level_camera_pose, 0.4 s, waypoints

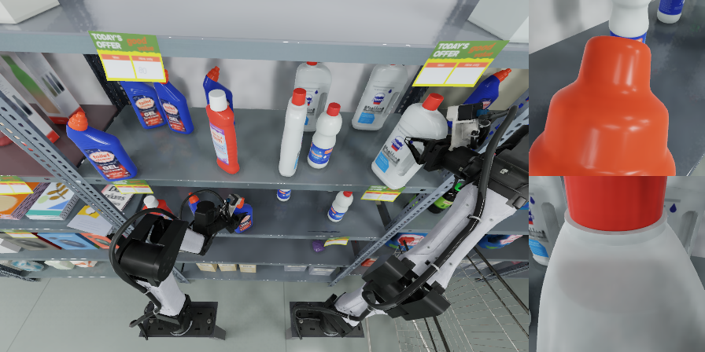R 393 354 413, -30 23 92, 95 4 30, 44. L -76 759 433, 66 38 65, 71 -2 -71, 41. Camera 898, 2 78 63, 100 -2 0
R598588353470523592595504530044 L481690358566538565571498429041

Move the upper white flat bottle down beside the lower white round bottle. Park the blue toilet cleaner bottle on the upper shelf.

R598581351472522594596502528000 L480681354566536566571500430000
